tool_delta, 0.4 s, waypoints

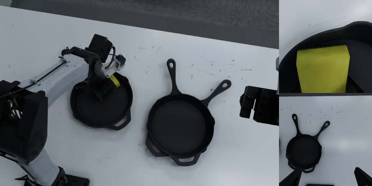R 286 506 168, 7 89 45, 98 2 -18, 95. L -132 776 319, 5 99 11, 69 5 -73, 66. Camera 811, 0 93 36, 100 0 0

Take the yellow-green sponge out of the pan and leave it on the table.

R500500500 L506498476500501500494
